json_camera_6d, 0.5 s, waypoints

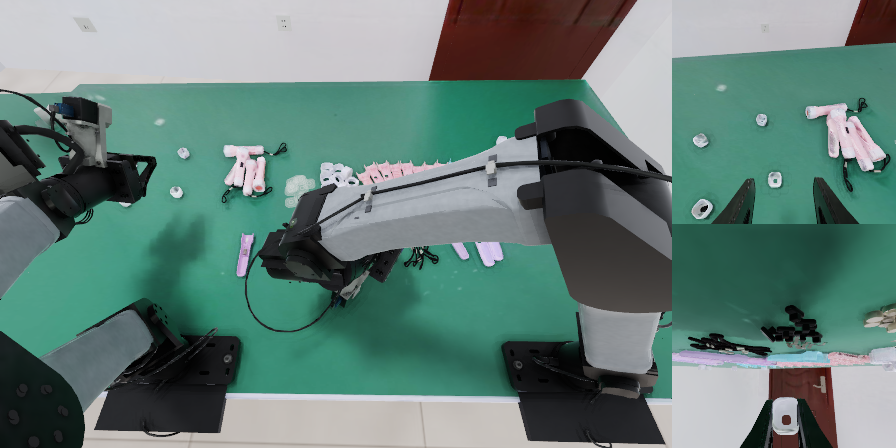R 83 23 531, 47 -16 87, -80 -49 34, 18. L -340 -108 519, 13 -51 85, 99 11 -9, 43. Camera 522, -2 -53 -85
{"right": {"position": [0.083, 0.023, 0.531], "rotation": [-0.374, 0.854, 0.362, -0.802, -0.494, 0.337], "gripper": 0.018}, "left": {"position": [-0.340, -0.108, 0.519], "rotation": [0.046, -0.855, -0.516, 0.990, 0.109, -0.092], "gripper": 0.043}}

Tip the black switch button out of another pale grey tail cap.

{"right": {"position": [0.079, 0.019, 0.527], "rotation": [-0.343, 0.856, 0.386, -0.820, -0.473, 0.321], "gripper": 0.015}, "left": {"position": [-0.340, -0.108, 0.519], "rotation": [0.045, -0.855, -0.516, 0.990, 0.108, -0.093], "gripper": 0.043}}
